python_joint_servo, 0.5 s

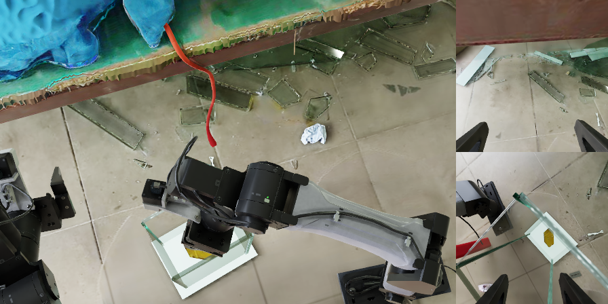R joints 61 100 112 -79 -13 1, 150 79 323, -3 43 -90, 88 -41 -22, 55. L joints 17 51 65 -49 15 9, 272 322 358, 82 -1 -57, -1 -100 1, 92. Camera 11 53 1321, 24 -5 -97, -20 -98 0
right.servo_j([1.072, 1.747, 1.953, -1.383, -0.222, 0.022])
right.gripper.move(0.055)
left.servo_j([0.301, 0.886, 1.131, -0.860, 0.268, 0.163])
left.gripper.move(0.092)

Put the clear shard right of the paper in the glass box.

right.servo_j([0.916, 1.444, 1.776, -1.221, -0.305, 0.176])
right.gripper.move(0.056)
